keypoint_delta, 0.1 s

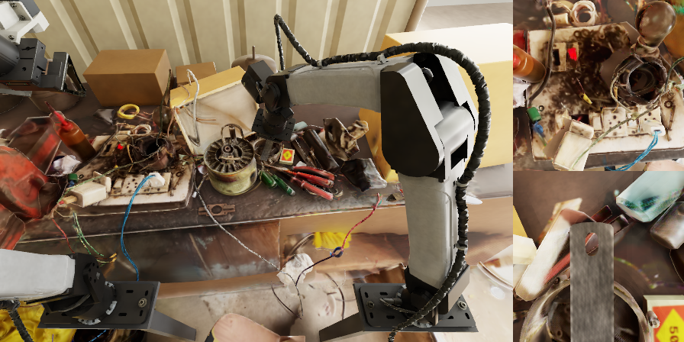R 39 481 497, -2 91 41, 95 14 -27, 21. L -355 239 365, 0 88 47, 100 1 -1, 93. Camera 552, -1 79 62, 100 1 0

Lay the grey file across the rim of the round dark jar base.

R500509501521504494481497505 L500500500
